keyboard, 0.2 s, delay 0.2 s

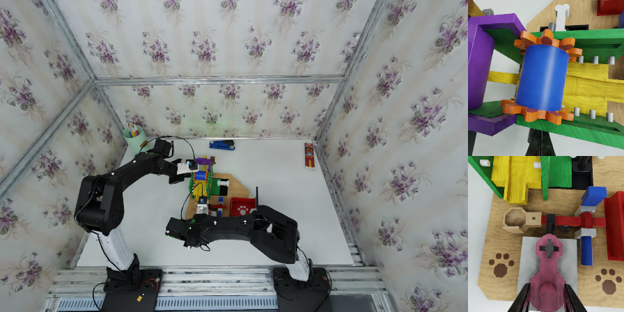R -117 809 324, 1 80 60, 100 0 -2, 32. L -207 777 529, 55 80 24, 9 23 -97, 0. Camera 887, 0 77 64, 100 0 0

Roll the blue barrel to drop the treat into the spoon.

L> d1 w5
